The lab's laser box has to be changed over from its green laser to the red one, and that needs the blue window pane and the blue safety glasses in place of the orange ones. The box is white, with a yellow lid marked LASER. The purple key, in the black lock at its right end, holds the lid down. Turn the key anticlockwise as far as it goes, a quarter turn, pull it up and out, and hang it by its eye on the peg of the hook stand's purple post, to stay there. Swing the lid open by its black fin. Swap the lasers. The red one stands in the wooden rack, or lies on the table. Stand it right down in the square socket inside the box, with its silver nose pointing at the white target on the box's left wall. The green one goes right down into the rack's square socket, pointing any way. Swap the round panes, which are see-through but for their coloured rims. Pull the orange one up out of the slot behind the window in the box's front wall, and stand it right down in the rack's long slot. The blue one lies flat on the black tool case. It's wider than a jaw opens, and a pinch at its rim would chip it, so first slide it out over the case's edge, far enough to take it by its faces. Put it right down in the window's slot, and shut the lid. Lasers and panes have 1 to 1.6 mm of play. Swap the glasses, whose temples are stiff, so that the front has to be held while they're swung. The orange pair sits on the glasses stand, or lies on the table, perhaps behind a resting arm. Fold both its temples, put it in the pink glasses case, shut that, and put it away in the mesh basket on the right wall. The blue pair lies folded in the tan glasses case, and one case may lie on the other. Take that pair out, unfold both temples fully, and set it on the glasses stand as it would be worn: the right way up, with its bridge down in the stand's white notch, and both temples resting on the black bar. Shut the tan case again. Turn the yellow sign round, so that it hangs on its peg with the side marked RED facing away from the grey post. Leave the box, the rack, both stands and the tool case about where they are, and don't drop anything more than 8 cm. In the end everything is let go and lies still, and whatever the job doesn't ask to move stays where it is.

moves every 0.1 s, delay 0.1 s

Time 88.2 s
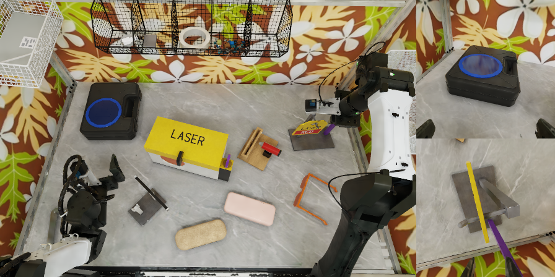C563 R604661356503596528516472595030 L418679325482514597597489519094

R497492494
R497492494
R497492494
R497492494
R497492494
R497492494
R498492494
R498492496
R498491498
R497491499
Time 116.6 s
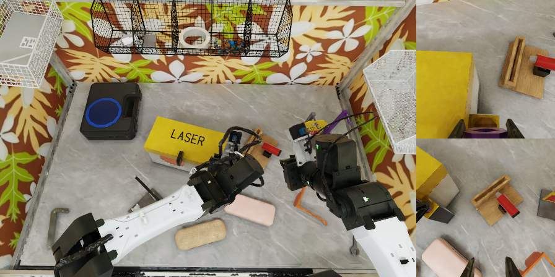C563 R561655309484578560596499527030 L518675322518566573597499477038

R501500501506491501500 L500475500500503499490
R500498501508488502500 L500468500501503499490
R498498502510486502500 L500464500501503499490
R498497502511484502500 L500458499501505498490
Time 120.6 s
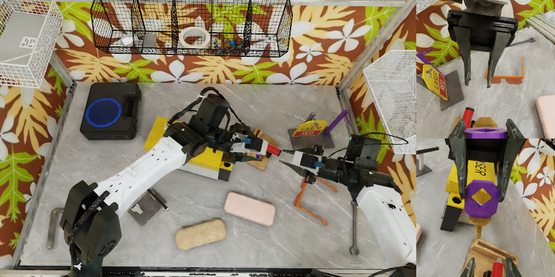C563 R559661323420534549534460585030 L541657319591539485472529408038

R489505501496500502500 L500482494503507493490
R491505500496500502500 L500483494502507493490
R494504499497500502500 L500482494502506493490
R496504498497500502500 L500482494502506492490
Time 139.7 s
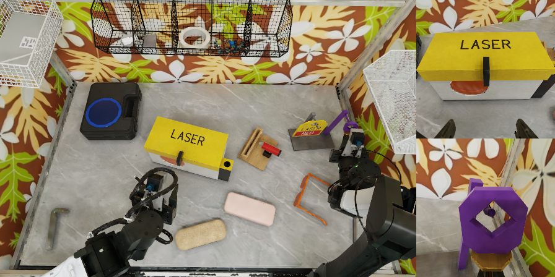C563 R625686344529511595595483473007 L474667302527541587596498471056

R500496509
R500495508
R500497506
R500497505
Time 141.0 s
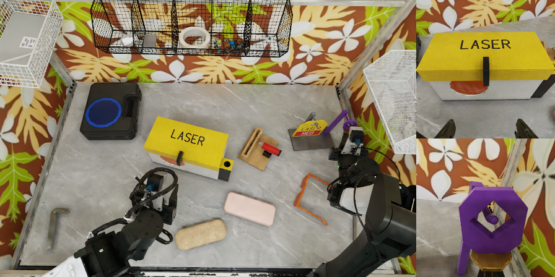C563 R625686346528509595595482474007 L474667302527541587596498471056

R500498503
R500498503
R500498503
R500498503
R500499502
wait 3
R500503502499501500494
R499504503497501500494
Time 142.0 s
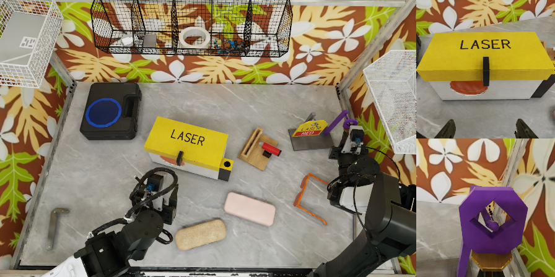C563 R625685347528509596595482473007 L474667302527541587596498471056

R499505505497501500494
R500506506497501501494
R500507505
R501509504497501500494
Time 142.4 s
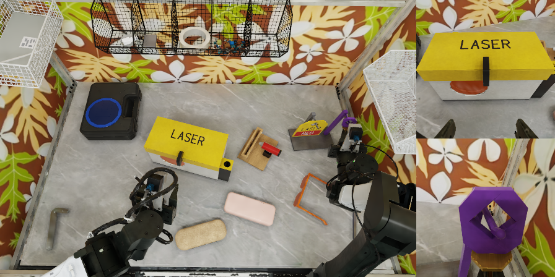C563 R625685349529509595595482473007 L474667302527541587596498471056

R500511501
R500510500
R500507500
R500504500
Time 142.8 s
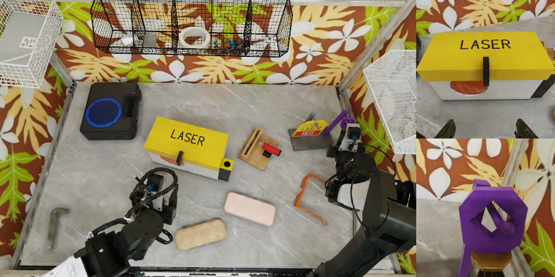C563 R625688349530511595595482473007 L474667302527541587596498471056

hold
hold
hold
R500501500500500500540
R500501500500500500540
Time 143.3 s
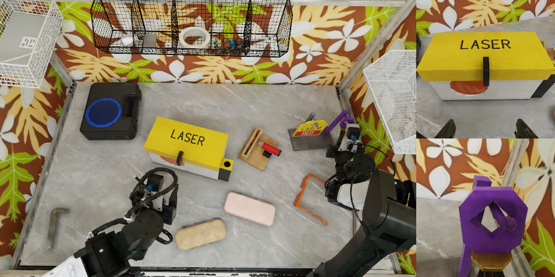C563 R625688349530511595595482473013 L474667302527541587596498471056

R500501500500500500535
R500501500499500500510
R500501500499500500505
hold
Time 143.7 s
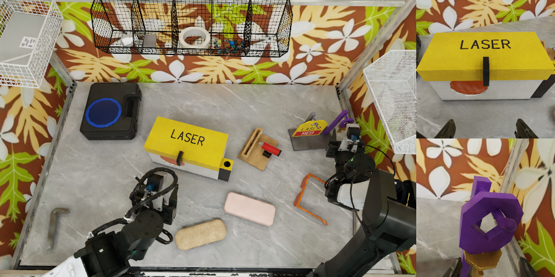C563 R625688349530511595595482473054 L474667302527541587596498471056

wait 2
R499502495
R498501491
R497501487
R496500483
R496495482
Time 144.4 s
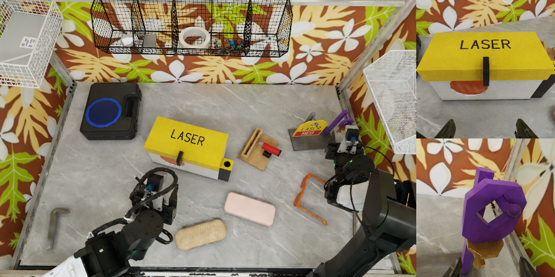C563 R624691348529514595595483473054 L474667302527541587596498471056

R497488483503500498500
R499484484504500498500
R500484489505500498500
R500485490504500498500
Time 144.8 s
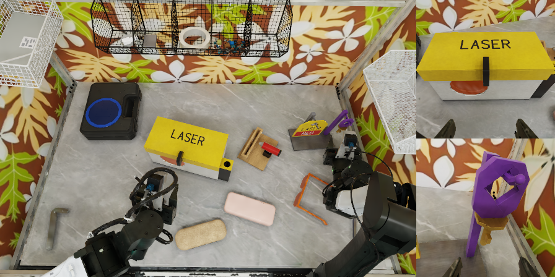C563 R622692343529516594595483473054 L474667302527541587596498471056

R500487489504500498500
R500488487503500498500
R500487486503500498500
R500486488503499498500
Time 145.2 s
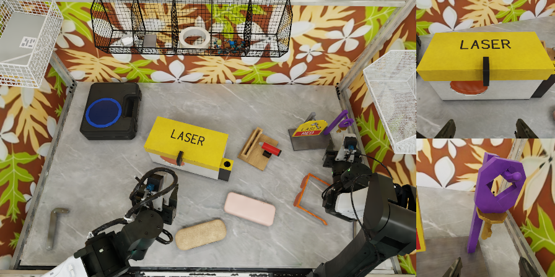C563 R622692341530515594595483473054 L474667302527541587596498471056

R500486491504499498500
R500488493504499498500
R500489495503499498500
R500491495
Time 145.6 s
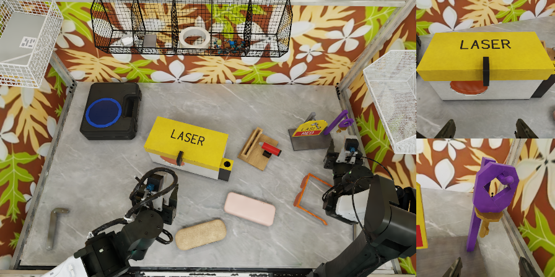C563 R622690340530514594595483473054 L474667302527541587596498471056

R500492495
R500492495
R500492495
R500492495
R500492495
R501492496
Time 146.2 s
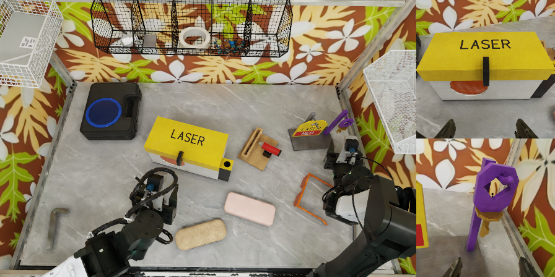C563 R621690339530514595595483473054 L474667302527541587596498471056

R501492498
R500495499
hold
hold
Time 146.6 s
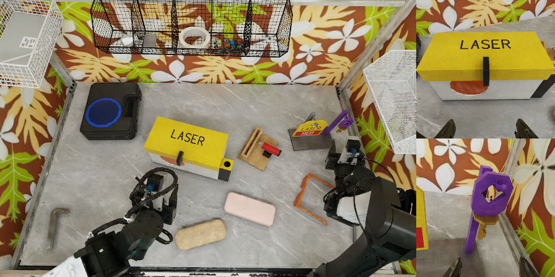C563 R622688339529512595595482473054 L474667302527541587596498471056

hold
R491496493 L501503502504500499494
R482493487 L502507505508500498494
R474489480498499500500 L503512509513500496486
R468486479495497500500 L504509513519499494489
R478491485495498501500 L505496512517499492494
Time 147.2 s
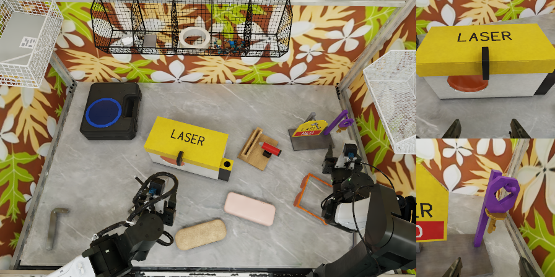C563 R614684333527512596595481476054 L475676302529537588595501469041

R479498483489497502500 L505486513520498490494
R476508480483495503500 L506479515522498487495
R473512477480494503500 L503487514520498489500
R468511477478491503500 L502487516518498490500
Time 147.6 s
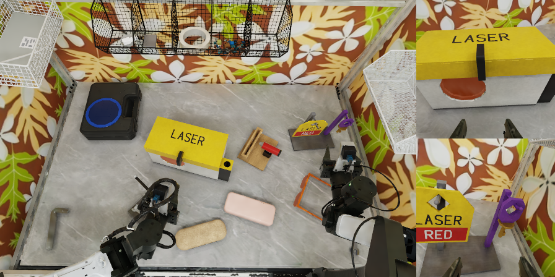C563 R608675328522514596596480481054 L476682305530525592595503468035

R465518476474490504500 L504477520518498489500
R468525479474491504500 L504474518515498489500
R466522480472490504500 L505475518512500491500
R464519482471489504500 L507476519509500492500
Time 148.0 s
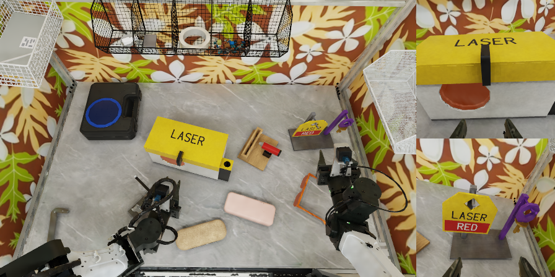C563 R599672322515526595597479491054 L477681310529515595596501471035

R470514486476491503500 L507481517506501494500
R467509486475490503500 L508485511505501496500
R464511485472489503500 L505489506504502497500
R472510488477492502500 L504491504503501498500
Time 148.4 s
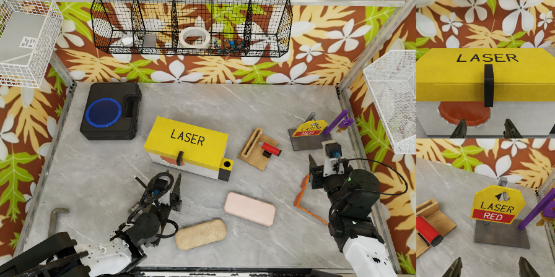C563 R588670320502546589598481508054 L478678314529510595596498471035

R471505489478492501500 L504492504
R468505490475491501500 L503492504
R460498496473488501500 L503492504
R462497499473489501500 L503492504
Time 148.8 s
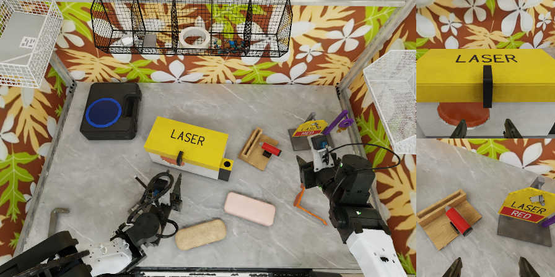C563 R579666320493558581597484520054 L478678314529509595596498471035

R474507495477492500500 L503492504
R478512493478494500500 L503492504
R481511494479494501500 L503492504
R479505499482494501500 L503492504
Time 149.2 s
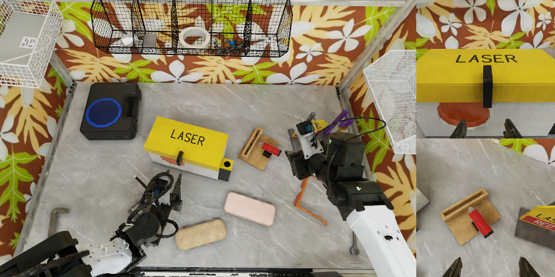C563 R571663322486571569594489531054 L478678314529509595596498471035

R484503499486495501500 L503492504
R485505496487496501500 L503492504
R487505496488496501500 L503492504
R486504498489496501500 L503492504
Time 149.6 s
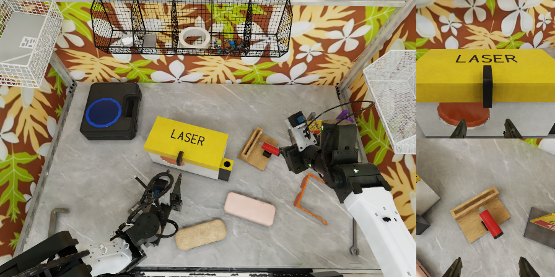C563 R567662324482577561593492537054 L478678314529509595596498471035

R487504498489497501500 L503492504
R488504497490497501500 L502493503
R488504497490497501500 L501496502
R488504497490497501500
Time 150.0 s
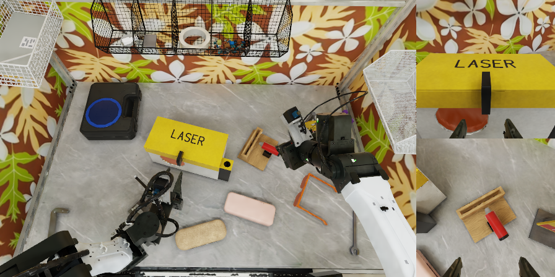C563 R564661326480580557592494540054 L479676314530507595595497470035

R490505498491497501500
R492506497493498501500
R494507495494499501500
R495506495494499501500
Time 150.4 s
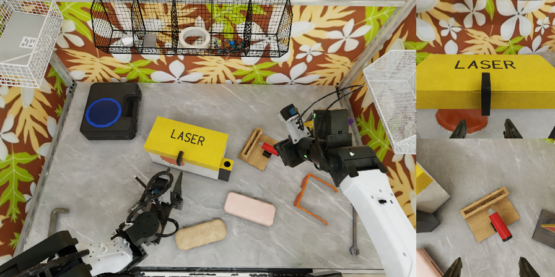C563 R563660326479581554591496541054 L479676315530507595595497470035

R495506496494499501500
R495506496495499501500
R495505496495499500500
R495505497495499500500
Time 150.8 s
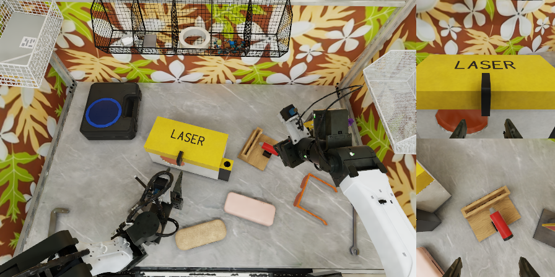C563 R563661326479582553591496541054 L479676315530507595595497470035

R495505497495499500500
R496505497495499500500
R496505497495499500500
R496505497495499500500
R496505498496499500500
R496505498496499501500
R496504498496500501500
R496504498496500501500
R496504498496500500500
R497503498497500500500
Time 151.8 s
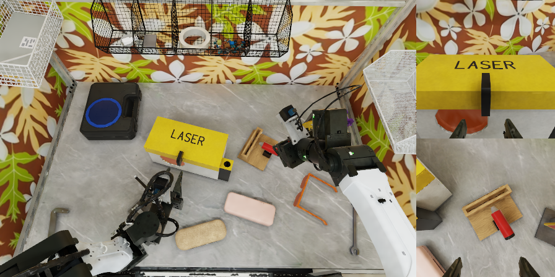C563 R562661325479583552591497542054 L479676315530507595595497470035

R497503499497500501500
R498503499
R498503499
R498503499
R498503499
R498502499
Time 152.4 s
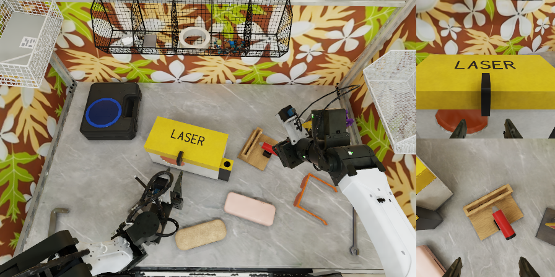C563 R562661325478583552591497542054 L479676315530507595595497470035

R498501499
hold
hold
hold
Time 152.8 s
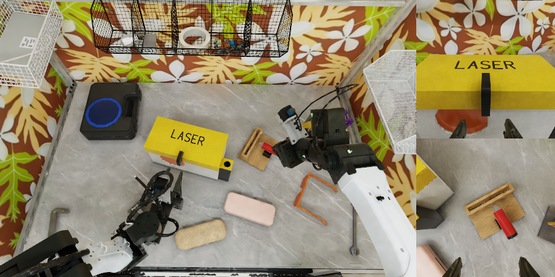C563 R562662325478584550591499542054 L479676315530507595595497470035

hold
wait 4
L502500506
L503500512
L504500515
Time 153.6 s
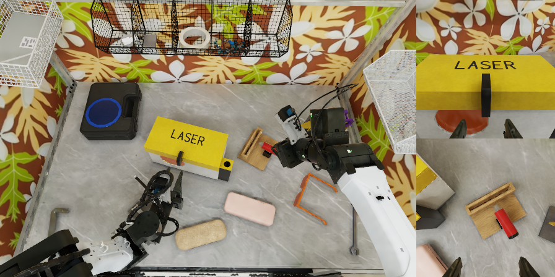C563 R561662325478584550591499542054 L479676316529507595596497471035

L504500509
L504501506
L504502506
L503502508
